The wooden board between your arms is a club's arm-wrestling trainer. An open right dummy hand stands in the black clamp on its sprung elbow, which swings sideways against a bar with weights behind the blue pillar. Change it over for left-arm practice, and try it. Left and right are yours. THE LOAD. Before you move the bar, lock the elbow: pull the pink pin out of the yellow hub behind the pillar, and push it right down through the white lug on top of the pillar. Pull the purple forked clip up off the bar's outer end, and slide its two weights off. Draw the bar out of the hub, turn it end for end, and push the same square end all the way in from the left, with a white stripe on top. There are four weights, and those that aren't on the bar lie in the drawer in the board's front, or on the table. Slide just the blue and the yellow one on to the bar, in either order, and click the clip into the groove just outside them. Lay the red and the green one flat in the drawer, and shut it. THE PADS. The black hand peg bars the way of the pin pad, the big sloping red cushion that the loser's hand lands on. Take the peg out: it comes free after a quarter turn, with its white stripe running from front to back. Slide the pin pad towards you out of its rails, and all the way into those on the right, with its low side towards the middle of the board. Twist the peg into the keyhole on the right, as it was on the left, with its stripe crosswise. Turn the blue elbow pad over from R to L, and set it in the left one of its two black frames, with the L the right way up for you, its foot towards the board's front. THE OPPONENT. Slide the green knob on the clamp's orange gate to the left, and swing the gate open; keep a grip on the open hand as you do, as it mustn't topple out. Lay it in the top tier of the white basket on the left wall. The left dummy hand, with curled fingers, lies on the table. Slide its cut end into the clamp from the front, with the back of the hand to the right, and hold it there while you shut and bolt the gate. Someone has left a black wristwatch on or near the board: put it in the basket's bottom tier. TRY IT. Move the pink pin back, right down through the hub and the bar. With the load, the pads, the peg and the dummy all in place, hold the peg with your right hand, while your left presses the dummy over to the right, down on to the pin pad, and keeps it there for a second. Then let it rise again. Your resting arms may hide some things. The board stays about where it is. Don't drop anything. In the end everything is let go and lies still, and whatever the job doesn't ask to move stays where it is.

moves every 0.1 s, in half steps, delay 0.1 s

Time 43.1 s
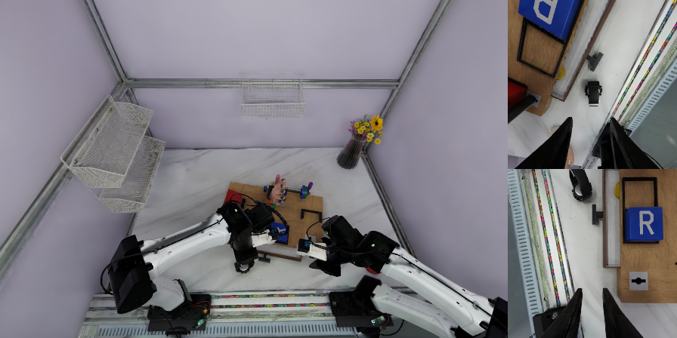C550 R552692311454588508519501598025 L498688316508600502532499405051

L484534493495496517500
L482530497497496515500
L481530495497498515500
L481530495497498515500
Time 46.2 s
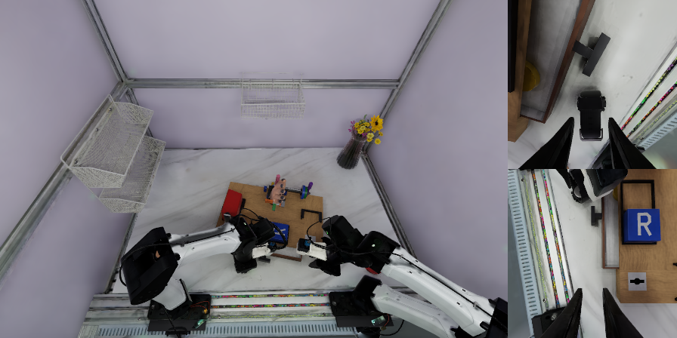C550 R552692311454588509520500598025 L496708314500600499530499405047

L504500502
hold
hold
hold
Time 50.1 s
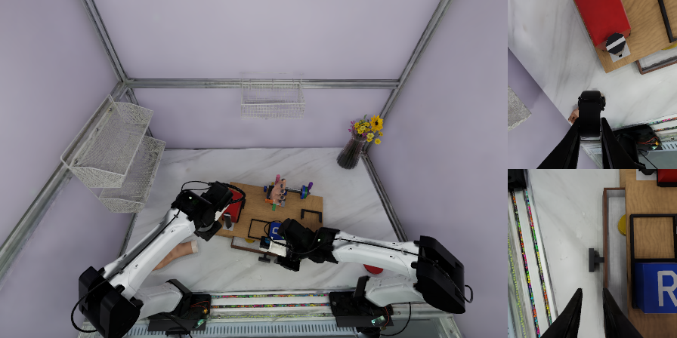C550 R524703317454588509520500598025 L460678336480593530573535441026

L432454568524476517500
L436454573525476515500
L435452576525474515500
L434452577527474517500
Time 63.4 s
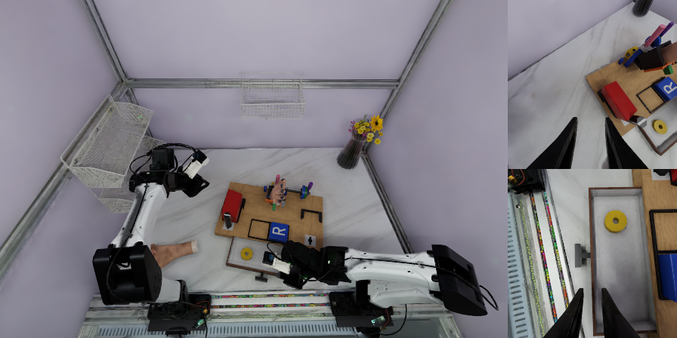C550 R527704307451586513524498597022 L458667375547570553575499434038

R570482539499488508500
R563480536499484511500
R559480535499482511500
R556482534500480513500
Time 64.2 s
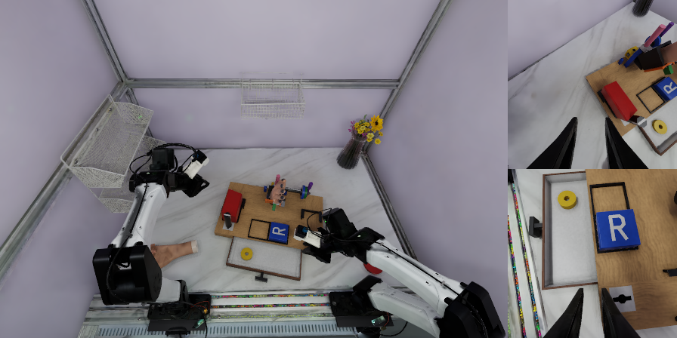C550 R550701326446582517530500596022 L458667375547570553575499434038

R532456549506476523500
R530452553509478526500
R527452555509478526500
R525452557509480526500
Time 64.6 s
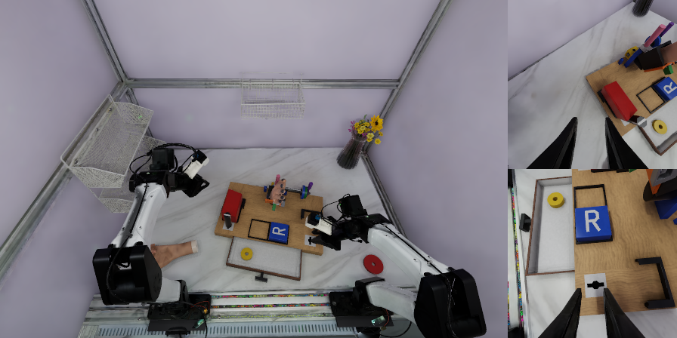C550 R560698337440578515527503596027 L458667375547570553575499434038

R524452561510482528500
R523452564510484528500
R523452564510486528500
R519452567510486528505
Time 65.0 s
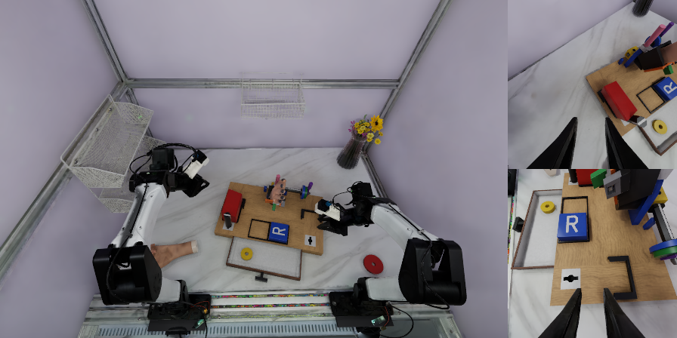C550 R566695347434573515524502597027 L458667375547570553575499434038

R516450567508488529505
R514450568506490529500
R508450571504492530500
R504450572504494530500
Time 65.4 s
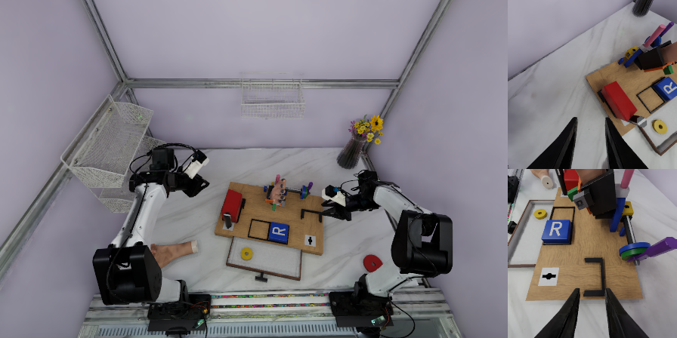C550 R571692361427567516521500598032 L458667375547570553575499434038

R500452567504496530500
R498460545501496527500
R492462535499498524500
R488464530498498523500
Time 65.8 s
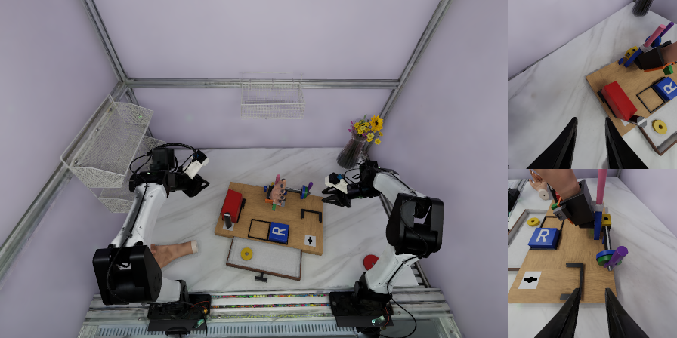C550 R573688374421560517519498598032 L458667375547570553575499434038

R487464531498498523500
R486466530499498521500
R485470523496500521500
R485472517495500519500
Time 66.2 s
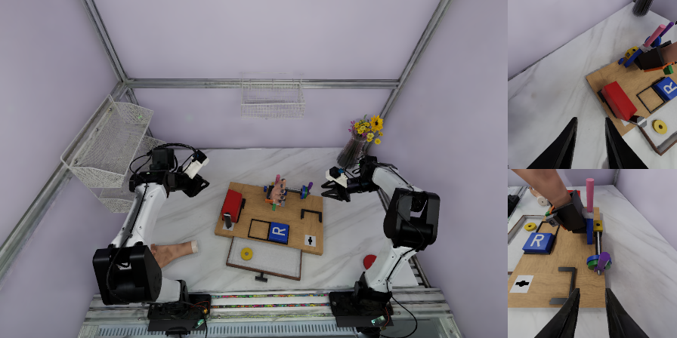C550 R573686380419556517519497598032 L458667375547570553575499434038

R487474516497500518500
R487474516497500518500
R487476516495500517500
R485474517495500517500
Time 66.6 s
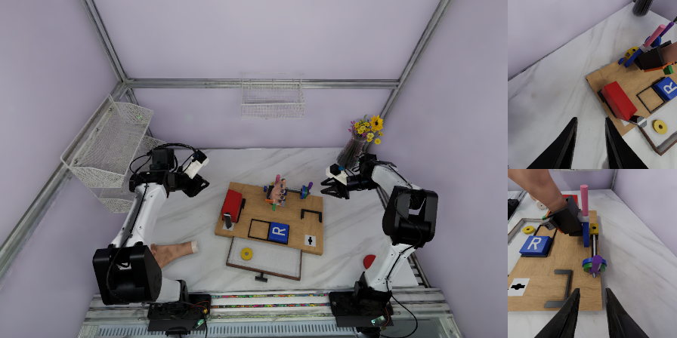C550 R573685382418554518520497598032 L458667375547570553575499434038

R487476513497500515500
R488478504497498515500
R488480502496498514500
R491480502496498514500
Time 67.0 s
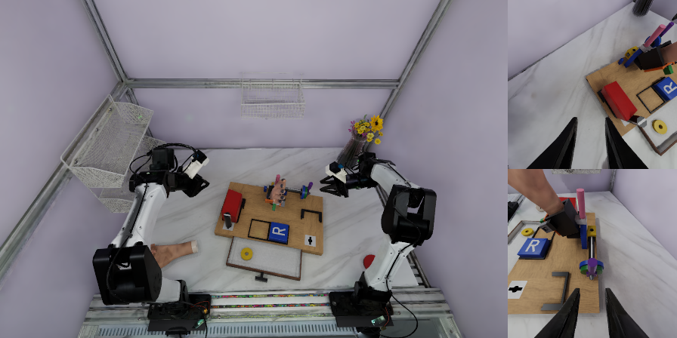C550 R572684384417553518520498598032 L458667375547570553575499434038

R490480500496498514500
R490480498496498514500
R492484496496500511500
R495488497498500507500
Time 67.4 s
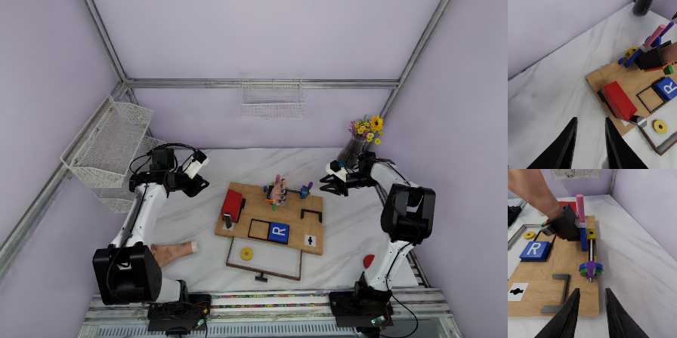C550 R572683385416551517520499598032 L458667375547570553575499434038

R497494500
hold
hold
hold
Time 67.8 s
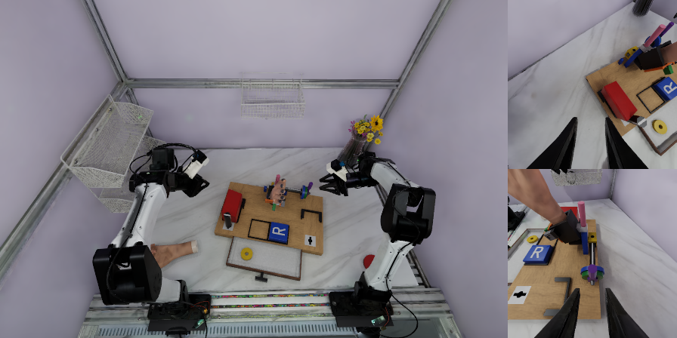C550 R571682384414548517520501598032 L458667375547570553575499434038

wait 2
R487510503
R474518506500498500500
R474520506
R474524503
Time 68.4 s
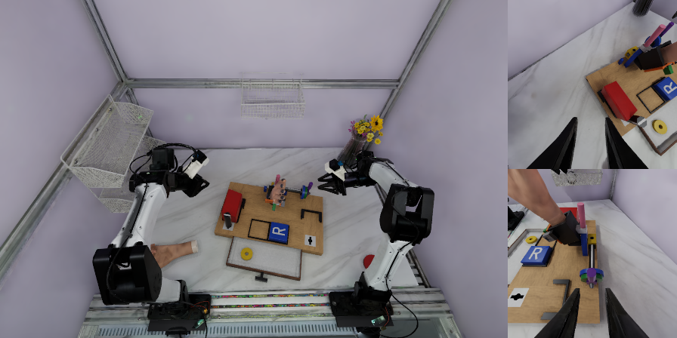C550 R570682385414548517519500598032 L458667375547570553575499434038

R480526504
R483526504
R484522503500502500500
R487520503500502500496
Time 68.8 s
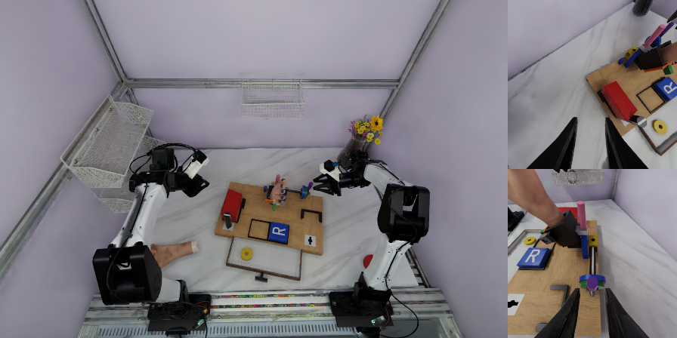C550 R565684385413547516518500598032 L458667375547570553575499434038

R487520503
R485516504
R487516503
R493514501
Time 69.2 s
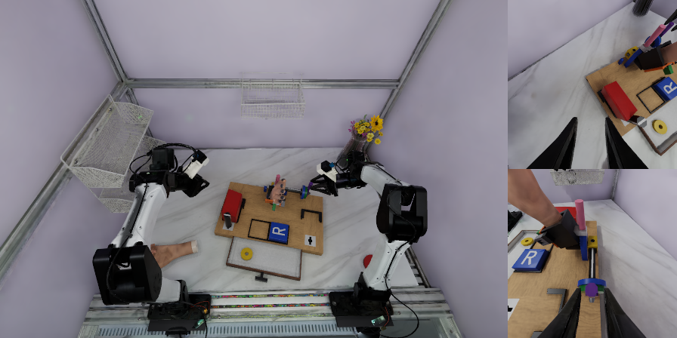C550 R563686386413547516518500598029 L458667375547570553575499434038

R499512498
R502512499
R500512497
R502510499
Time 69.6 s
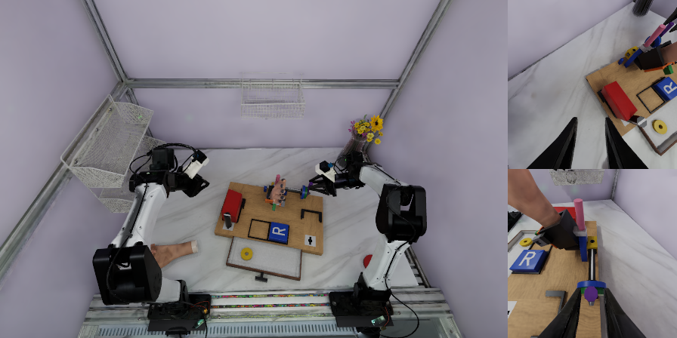C550 R562687386413547516518501598029 L458667375547570553575499434038

R502504499
hold
hold
R502500499502500499471
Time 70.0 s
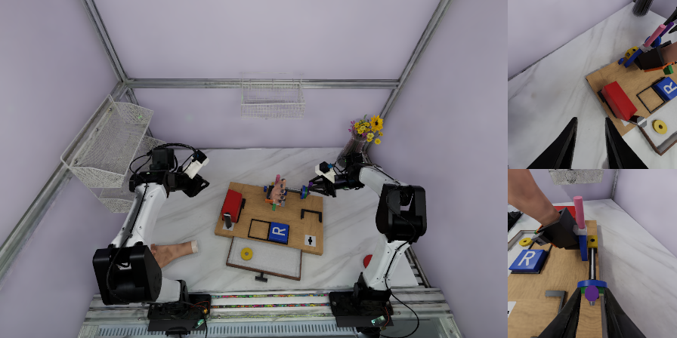C550 R562687386413547516519501598029 L458667375547570553575499434038

R502500499502500499471
R502500499502500499486
R502500499502500499487
R502500499500500500487
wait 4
R500490500
R500480500
R502468499
R502458499
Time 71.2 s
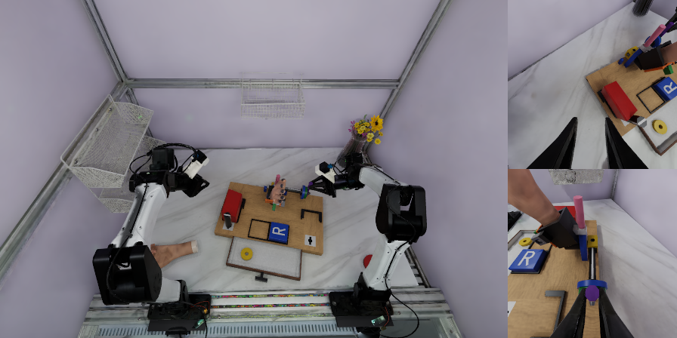C550 R562687386413547516519501598014 L458667375547570553575499434038

R500438500
R500420500
R498424501
R498440501507498502490
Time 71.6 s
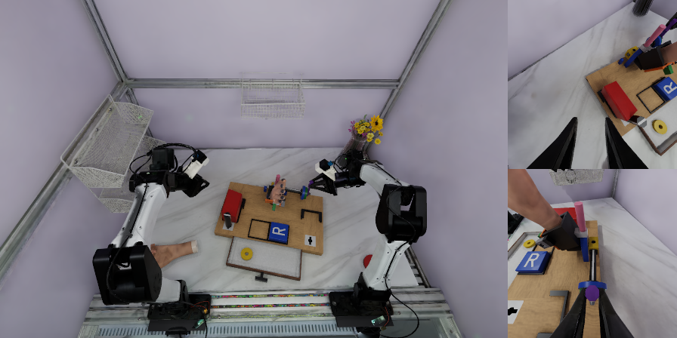C550 R562683386414548515519503598014 L458667375547570553575499434038

R499462498
R498474501
R498474504505500503490
R499474506507500502490
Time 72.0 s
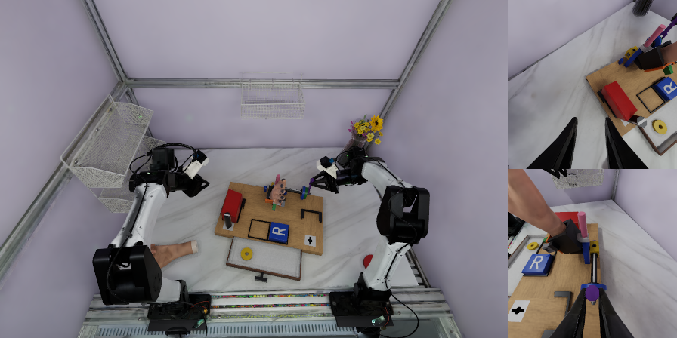C550 R562680385414548514518504598014 L458667375547570553575499434038

R499474506507500502490
R499478506507500502490
R498484501
R500492500
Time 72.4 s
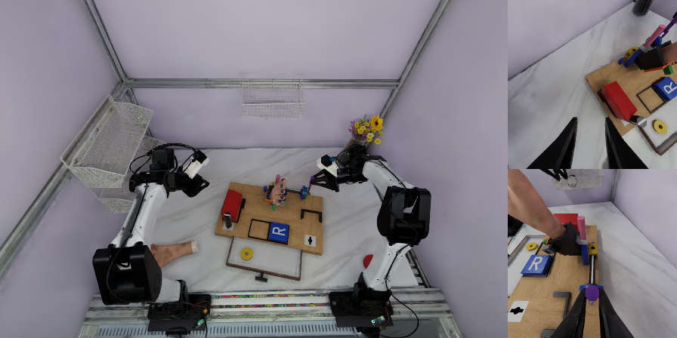C550 R562678386414548516518501598014 L458667375547570553575499434038

hold
hold
hold
hold
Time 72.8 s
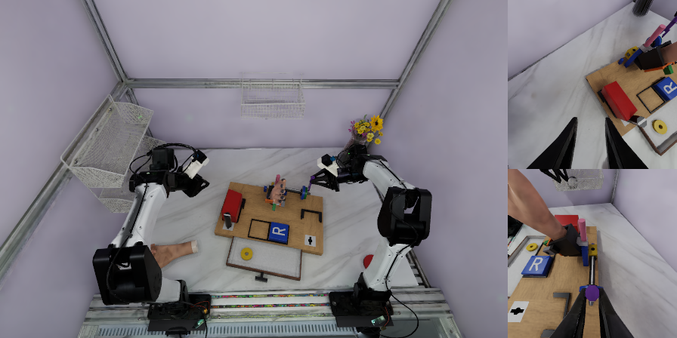C550 R562677386413548516518500598014 L458667375547570553575499434038

hold
hold
hold
R494478477502496496490
R488450453507490492490
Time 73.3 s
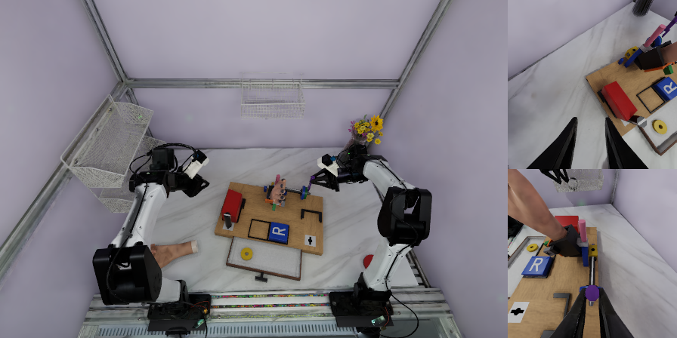C550 R562677386413547516518500598014 L458667375547570553575499434038

R480442428510484487490
R476446414513482481490
R475464409514480479490
R482492427505484481490
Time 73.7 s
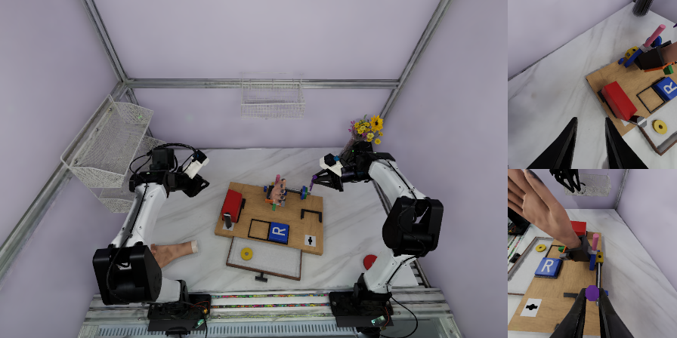C550 R560665377414549515512491599014 L458667375547570553575499434038

R482508427502482477490
R479514424503482475490
R474508411507478471490
R472500405513474469490
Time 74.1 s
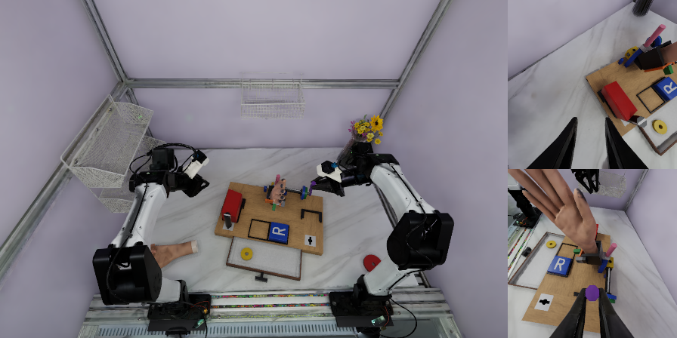C550 R555661367417554510502484599014 L458667375547570553575499434038

R474500408516474469490
R479512424512478470490
R479522427510478468490
R476524426514476463490
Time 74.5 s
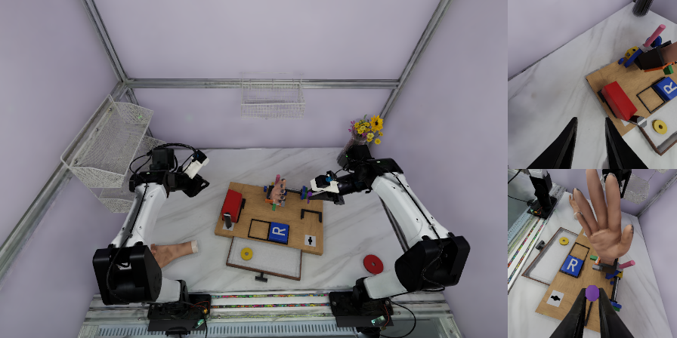C550 R549657353422562506486473595014 L458667375547570553575499434038

R485524443510480468490
R485522443515478467490
R481526441517476463490
R474530439521472460490
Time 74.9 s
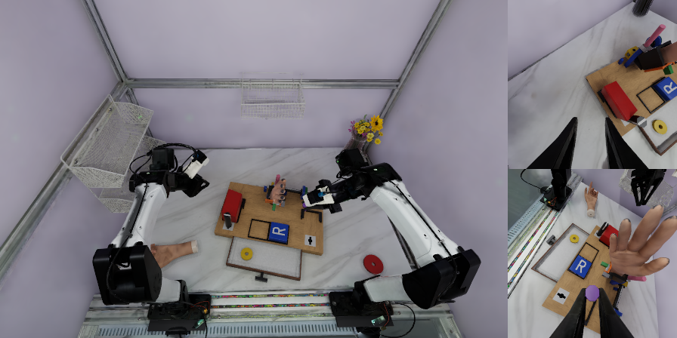C550 R544656343429570502470468590014 L458667375547570553575499434038

R471530436526470459490
R475534451527474457490
R476538461530476458490
R476542473532476456490
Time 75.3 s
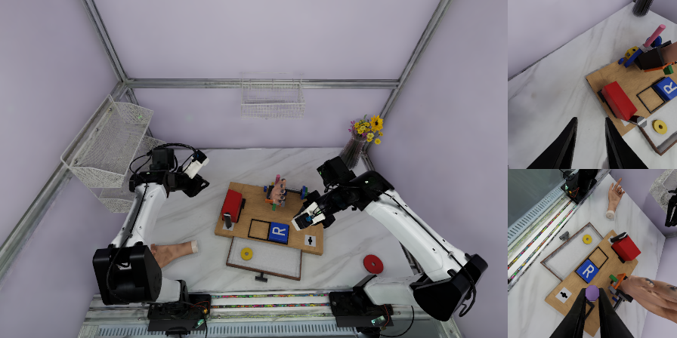C550 R536658330441580497447463576014 L458667375547570553575499434038

R475542482533476458490
R472544494534476459490
R466548502537476460490
R465552511538474461490
